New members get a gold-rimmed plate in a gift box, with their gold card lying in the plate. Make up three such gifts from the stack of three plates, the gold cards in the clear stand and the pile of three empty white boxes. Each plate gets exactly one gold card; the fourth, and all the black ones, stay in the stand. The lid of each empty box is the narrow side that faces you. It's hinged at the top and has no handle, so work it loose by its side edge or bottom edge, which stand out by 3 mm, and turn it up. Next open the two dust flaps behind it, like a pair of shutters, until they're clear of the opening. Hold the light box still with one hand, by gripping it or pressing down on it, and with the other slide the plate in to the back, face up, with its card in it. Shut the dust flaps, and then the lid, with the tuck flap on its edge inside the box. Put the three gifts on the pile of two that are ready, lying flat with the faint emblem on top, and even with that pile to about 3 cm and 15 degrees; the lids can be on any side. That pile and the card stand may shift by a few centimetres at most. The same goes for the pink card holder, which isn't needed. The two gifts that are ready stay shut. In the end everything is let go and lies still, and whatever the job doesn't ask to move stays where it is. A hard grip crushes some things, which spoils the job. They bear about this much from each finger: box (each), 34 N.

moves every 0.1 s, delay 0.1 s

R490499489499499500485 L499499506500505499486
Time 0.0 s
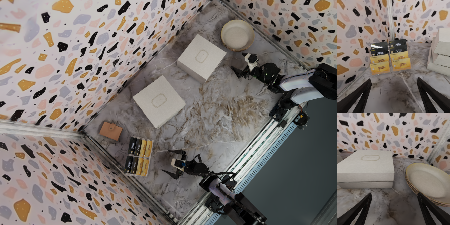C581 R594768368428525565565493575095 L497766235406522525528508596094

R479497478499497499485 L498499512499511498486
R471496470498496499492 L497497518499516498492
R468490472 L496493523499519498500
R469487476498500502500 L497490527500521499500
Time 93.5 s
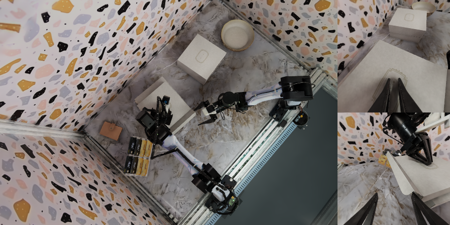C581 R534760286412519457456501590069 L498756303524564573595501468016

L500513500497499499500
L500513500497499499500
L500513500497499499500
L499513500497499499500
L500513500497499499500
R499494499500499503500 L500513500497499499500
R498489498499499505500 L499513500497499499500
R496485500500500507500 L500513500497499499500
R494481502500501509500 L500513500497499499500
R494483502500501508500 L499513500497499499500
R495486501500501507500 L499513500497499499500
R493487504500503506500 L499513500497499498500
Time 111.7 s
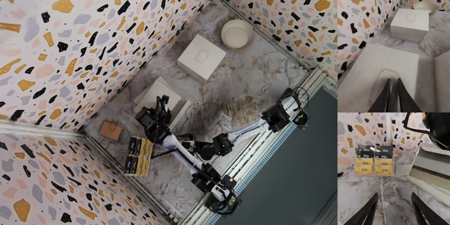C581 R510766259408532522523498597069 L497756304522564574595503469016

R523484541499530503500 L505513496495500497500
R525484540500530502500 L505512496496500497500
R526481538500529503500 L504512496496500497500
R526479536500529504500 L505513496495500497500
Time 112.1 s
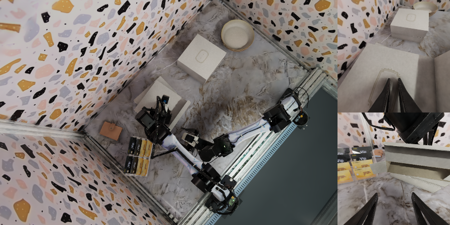C581 R516767269418532547549497587069 L497756304522564574595503469016

R525479537500530504500 L505512496496500497500
R526482537500530503500 L505512496496500497500
R528490539501530501500 L505512496496500497500
R532505543504530497500 L505512496496500497500
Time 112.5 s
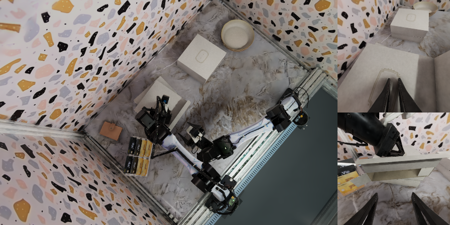C581 R521759276430530565570507571069 L497756304522564574595503469016

R533516548506525494500 L505512496496500497500
R532516551507519492500 L505512496496500497500
R527509547507513493500 L504512496496500497500
R520502542506509495500 L505512496496500497500
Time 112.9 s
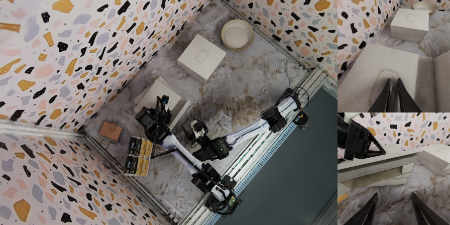C581 R527765286445532577582503557069 L497756304522564574595503469016

R515492534505505498500 L505512496496500497500
R511482529504503501500 L505512496496500497500
R506475525502502504500 L505512496496500497500
R502473520502502504500 L505512496496500497500
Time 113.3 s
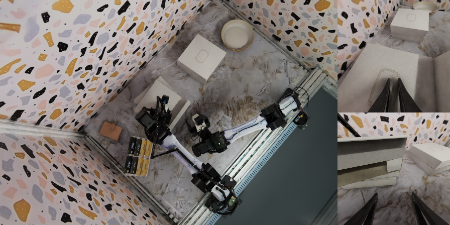C581 R531769293449533579584499554069 L497756304522564574595503469016

R499477515502502503500 L505512496496500497500
R497481512503502501500 L505513496496500497500
R496483512503502500500 L505512496496500497500
R494483512503502500500 L505512496496500497500
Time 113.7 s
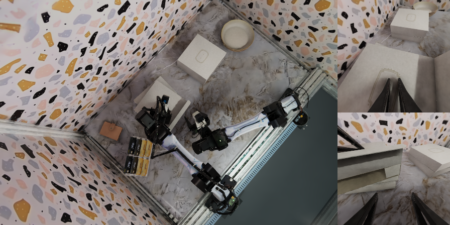C581 R530767295448532579584501554069 L497756304522564574595503469016

R492486512503502500500 L505512496496500497500
R495490512504502499500 L505512496496500497500
R498495511504501498500 L505512496496500497500
R501499510504501497500 L505512496496500497500
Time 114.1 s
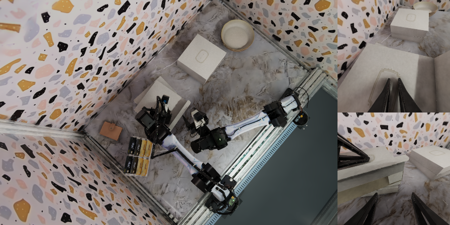C581 R527763295447531579584504554069 L497756304522564574595503469016

R502499510504502497500 L505512496496500497500
R504500510504502496500 L505512496496500497500
R504500510504502496500 L505512496496500497500
R504500510504502496500 L505512496496500497500
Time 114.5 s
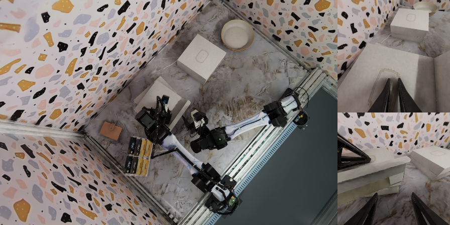C581 R527763296447531579584504554069 L497756304522564574595503469016

R503500508504502497500 L505512496496500497500
R503500504503501498500 L505512496496500497500
R502500501 L505512496496500497500
L505512496496500497500
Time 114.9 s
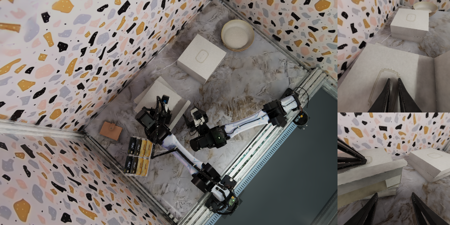C581 R528763298449530581585500553069 L497756304522564574595503469016

L505513496496500497500
L505512496496500497500
L505512496496500497500
R500502499 L505512496496500497500
R500502499 L505513496496500497500
L505512496496500497500
L505512496496500497500
L505512496496500497500
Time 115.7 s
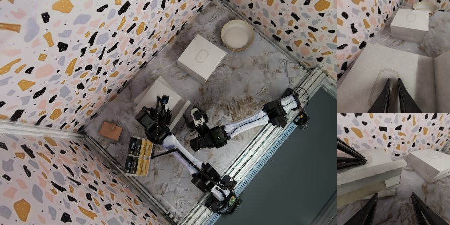C581 R528763298450529581585500553069 L497756304522564574595503469016

L505512496496500497500
L505512496496500497500
L505512496496500497500
R496501503 L505512496496500497500
R493501507 L505512496496500497500
R491501510 L504512496496500497500
R489501514 L505513496495500497500
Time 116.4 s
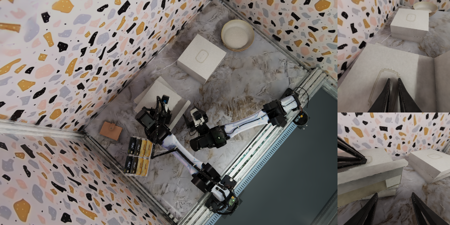C581 R527763298449529581585499553069 L497756304522564574595503469016

R488502516 L505512496496500497500
R487503516 L505512496496500497500
R492503514 L505512496496500497500
R497503512 L505512496496500497500
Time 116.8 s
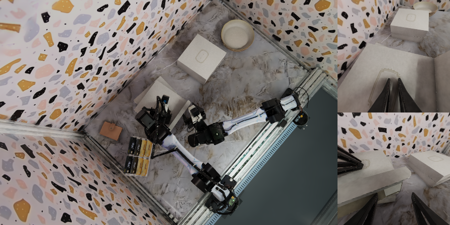C581 R524763303450528582585499552069 L497756304522564574595503469016

R501502511 L505512496496500497500
R502496510496499501500 L505512496496500497500
R503491511496498501500 L504512496495500497500
R504491513496498500500 L505512496496500497500
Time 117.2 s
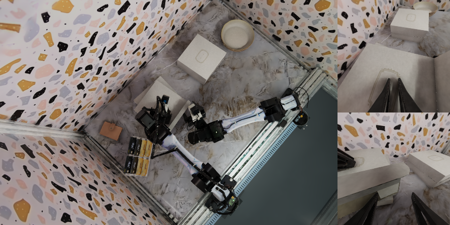C581 R526766306451527583586498552069 L497756304522564574595503469016

R503491511496498500500 L505512496496500497500
R500491509497499500500 L504512496496500497500
R503490507 L504512496495500497500
R506490505 L504512496496500497500
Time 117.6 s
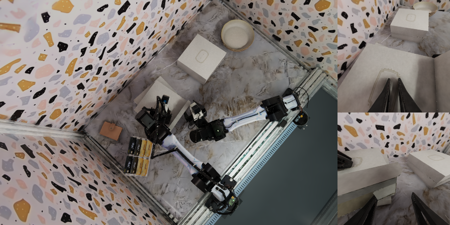C581 R527766306449527582585499553069 L497756304522563574595503469016

R510490503 L504512496496500497500
R513490501 L504512496496500497500
R516489501 L504512496495500497500
R517489500 L504513496495500497500
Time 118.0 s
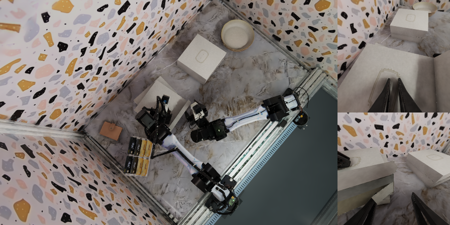C581 R529766307450528582585498552069 L497756304523563574595503469016

R517488502 L504513496495500497500
R515484503497500502500 L504512496495500497500
R514479504496499505500 L503512496496500497500
R512477506495499506500 L504512496496500497500
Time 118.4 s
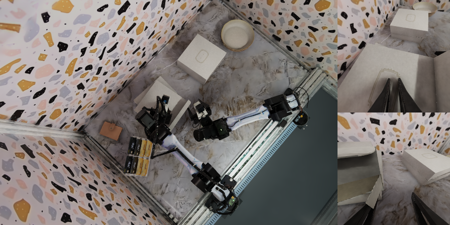C581 R535769309452529583585492552069 L497756304523563574595503469016

R510479508495499507500 L504512496495500497500
R505480509495499507500 L504512496495500497500
R502482512495499507500 L504512496495500497500
R501483515495499506500 L504512496496500497500
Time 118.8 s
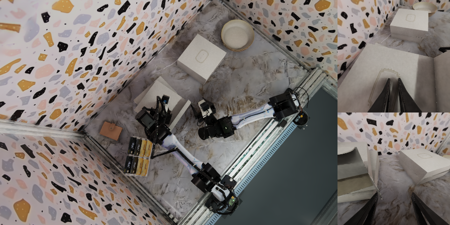C581 R540769311452529583585493552069 L497756304523563574595503469016

R498482512495499506500 L504512496495500497500
R495480506495499506500 L504512496495500497500
R499474488495497507500 L503497496497500498500
R506468474494497506500 L503482496499500499500
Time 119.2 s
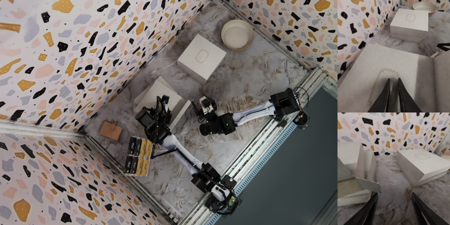C581 R541769315453529583586493551069 L497756304523564574595502469016

R506469477495497506500 L503483496
R499468468493491503500 L502469499502500502500
R492469466491485501500 L500454501506500504500
R485470462489480499500 L500443503509501505500
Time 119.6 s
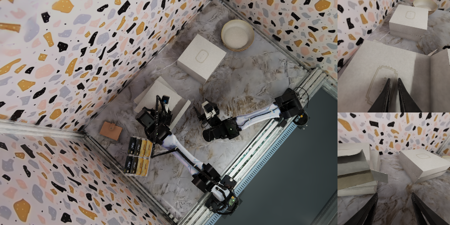C581 R542765306447531579582493557069 L498756301524569569595497470016

R480470458488476498500 L498433507513501507500
R478473457488474497500 L497425511518502509500
R482478467490480499500 L496430513519503510500
R483478470491482500500 L497430513519503510500
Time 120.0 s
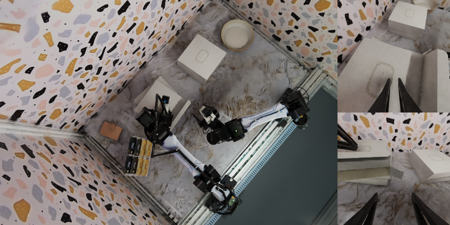C581 R538763297436540566569492572069 L499752299523571567596495471016

R483475471491483501500 L497427513520503510500
R486474475491487503500 L496429514521503511500
R487471479491490505500 L497434513520503510500
R487468479491490506500 L498439513519503509500
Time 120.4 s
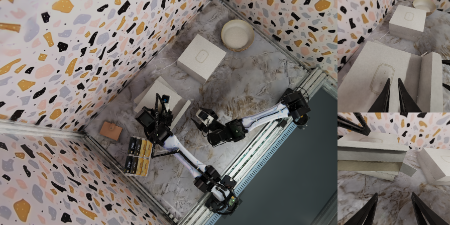C581 R537765293433546558561489579069 L499749300523570567596496471016

R486467477491489506500 L498439513519503509500
R486466476491489506500 L497438513520503510500
R486465476490489507500 L497438513520503510500
R486465477490490507500 L498442513519503509500
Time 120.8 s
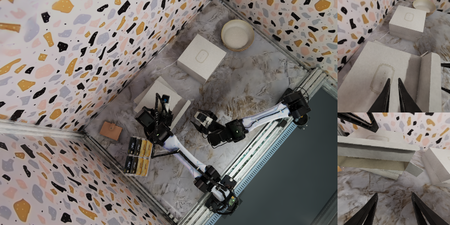C581 R535764290430549553555489583069 L498747300522570568596498472016

R487465478490490507500 L500448511517503508500
R486464478491490507500 L501460508514503505500
R488465480491491507500 L501479505509503502500
R489466482492493507500 L500496504504502500500
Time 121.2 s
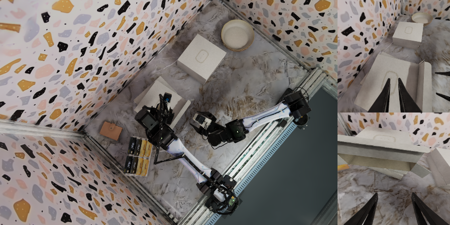C581 R534764288428551547550491586069 L498732303518560578595510470016

R491466485492494508500 L500506503
R491467486492495508500 L499508501
R492468487493496508500 L499509500
R492467488493496508500 L499509499
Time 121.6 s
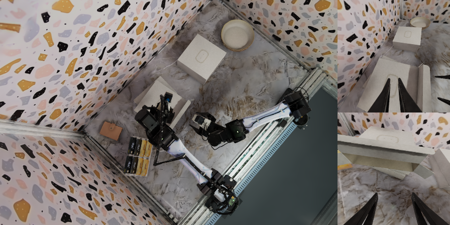C581 R533763286427552545548492587069 L499731303519558579595511469016

R493469490494497507500 L499509500
R495478493495498506500 L499509500
R497491496497499503500 L499509500
R499502498 L499509500
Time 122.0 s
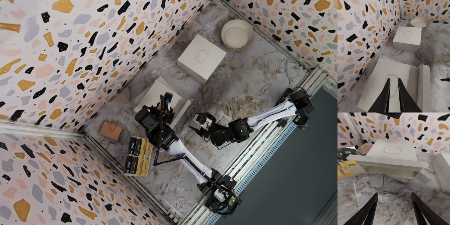C581 R531754284422548540546501589069 L499731303519558579595511469016

R500507500 L499509500
R500506500 L499508500
R500506501 L499506500
R500506501 L499503499
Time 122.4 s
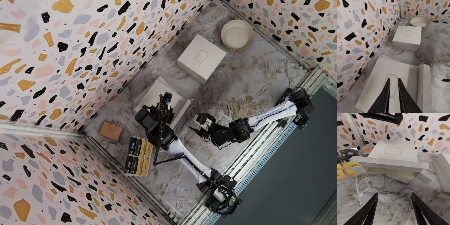C581 R531754284422549540546501589069 L498733303520559578595509469016

R500506501
R500506501
R500506501
R500506501
R500505501
R510507512503498496460 L503500485497499501500
R520507523505496493460 L506499471494499501500
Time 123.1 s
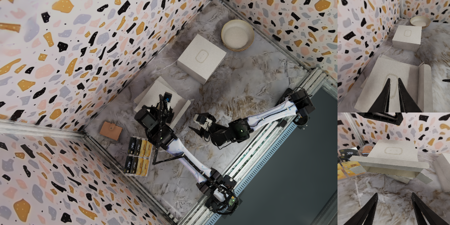C581 R531755284422549540546500589052 L499734303520560578595508469016

R530507532507494490470 L509495458492498502500
R524493531505495494491 L506481461495498505500
R522482532505495496495 L505475459496498507500
R524484531505493495500 L505478457495499507500
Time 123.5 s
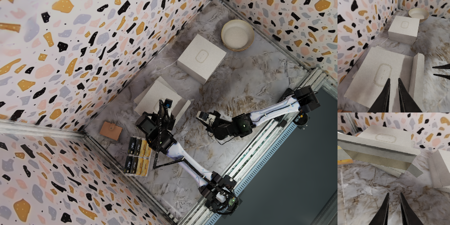C581 R539759292426555540541490590023 L500737293520566573595504470016

R530492535507492492500 L506488452492499505500
R524494529506494494500 L505491459493499505500
R524494528506493493500 L501495459491498505500
R526496528506492492500 L498497458489499505500
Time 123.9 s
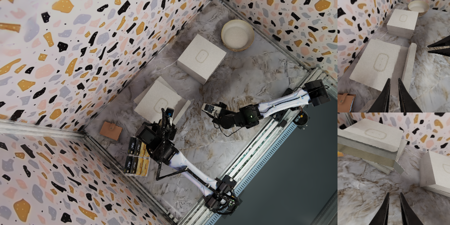C581 R547759301429558539535481592022 L501737282518572567596504471016

R531497534507492491500 L495500453487498505500
R526496529506493493500 L496498459489498505500
R527497528506493492500 L493499460489499506500
R530501528507492490500 L492501461488499506500
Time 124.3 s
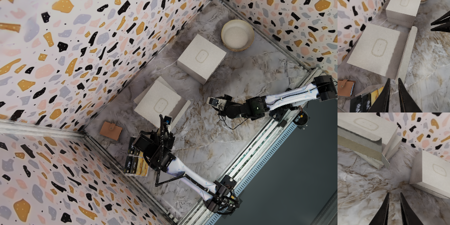C581 R554758310430560539529474592022 L498740271516579559596502472016

R535503534508492489500 L488504457486499506500
R529501528506493490500 L489502463488499506500
R529501527506492490500 L487505465487499505500
R530503527507491489500 L484508465486499505500
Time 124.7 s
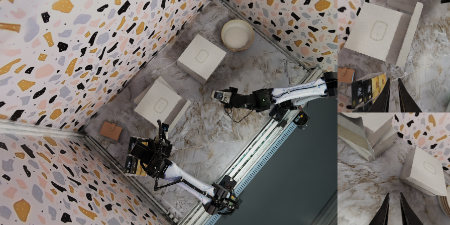C581 R562758320434564539522466592022 L494743260512586549596502474016

R537506532508491488500 L480512462484498505500
R531505525506492490500 L483513467486498503500
R530504524506491489500 L483515466485498503500
R531505525506490489500 L482515465485498503500
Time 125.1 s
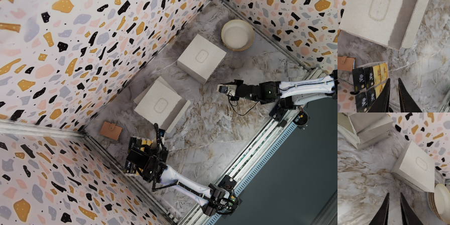C581 R570759330437567540514459590022 L489748251508592538597502475016

R536507531507490487500 L478516462483498503500
R531507524506492489500 L481513467486498503500
R529507522506491489500 L482514466485498503500
R531508522506490488500 L482514465484498503500
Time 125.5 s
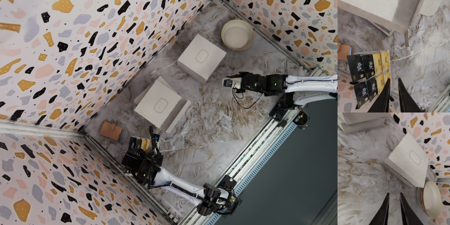C581 R578760339441570542505452588022 L482753243505596527597501477016

R537508529507490487500 L480517461482498503500
R531506522505491490500 L482514466485498502500
R529507520505490489500 L483515467486498502500
R530508520505489488500 L482514469486498503500
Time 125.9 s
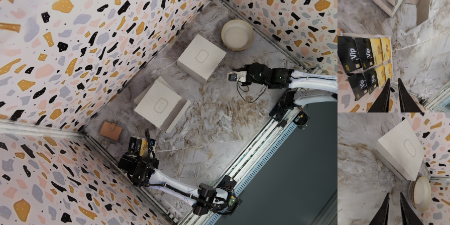C581 R587760349446572544497446584022 L477759234503599513598500479016

R535509526506489487500 L479517467485498504500
R530508519505490489500 L482514472488499503500
R529508517505489489500 L486517480491499502500
R529509518505488489500 L490519487494500502500
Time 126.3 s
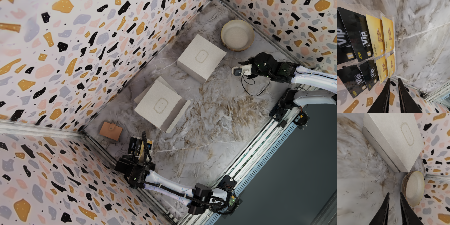C581 R595761359451574546487441580022 L472764227500600504598501481016

R534509524505489488500 L492524491495500501500
R528508517504490490500 L494522492496500500500
R526507516504489490500 L495514493497500500500
R527507518504488490500 L496506494
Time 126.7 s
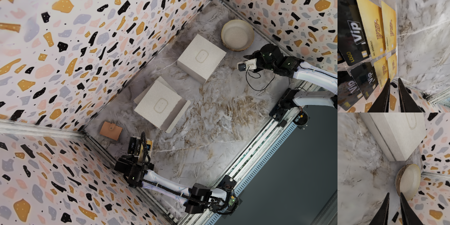C581 R604762368456575548477438575022 L470771226500600502598500480016

R532509524505489489500 L498501493
R525508517504489490500 L499501493
R521510517503488490500 L500501493497499499500
R519509518504488491500 L501501493497499499500
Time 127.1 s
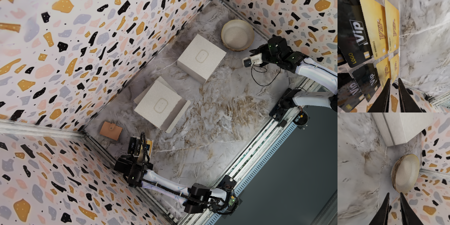C581 R613764377461577550467437570022 L470771226499600502598502480016

R520507522504490492500 L501501494
R515502521505490494500 L501500495
R506498514504491497500 L501500497
R498499511504493499500 L502499499
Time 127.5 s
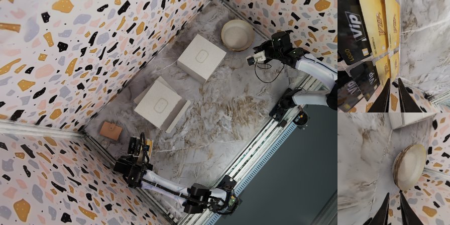C581 R620768383466580550457440567022 L469771225499600500598501481016

R493502509503494500500 L501499500
R493505509502496501500
R494504508501497501500
R495502507501498502500 L499498501
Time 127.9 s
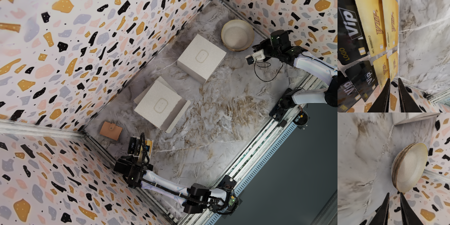C581 R619770386465579550454439565022 L470771225500600499598500481016

R495502506501498502500 L499499501
R496502506
R496503506
R497502504
